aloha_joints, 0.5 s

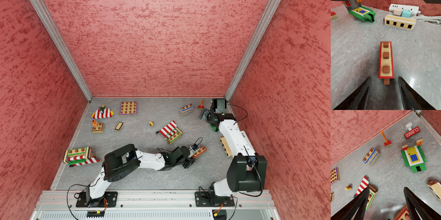R joints 0 86 70 -35 -2 27, 406 -300 180, 63 3 -78, -33 -89 -31, 72. L joints -69 125 73 15 -7 -5, 225 -210 31, 41 -70 -59, -87 -50 -1, 57. Camera -122 -36 893, 63 -1 -77, -1 -100 1
[-1.198, 2.181, 1.271, 0.268, -0.123, -0.081, 0.62, -0.008, 1.495, 1.230, -0.619, -0.032, 0.470, 0.78]

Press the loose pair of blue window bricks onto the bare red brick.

[-1.148, 1.941, 1.256, 0.032, -0.119, -0.088, 0.62, -0.007, 1.630, 1.278, -0.435, -0.150, 0.230, 0.89]
